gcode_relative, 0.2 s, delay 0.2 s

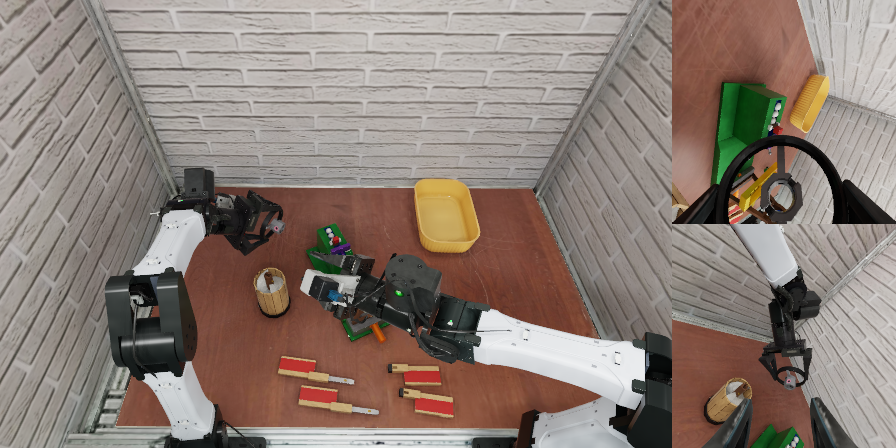R 230 106 343, 52 84 -13, 69 -33 65, 45. L 445 222 201, 43 -69 -58, 46 -39 80, 80. Camera -131 70 901, 63 0 -77, 0 -100 0

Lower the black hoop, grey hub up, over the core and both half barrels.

T1 G91 G1 X14.0 Y8.0 Z2.3 A6.6 B4.2 C-1.3 S46.4
T2 G91 G1 X-10.2 Y-3.4 Z23.5 A-5.6 B4.8 C2.6 S38.7
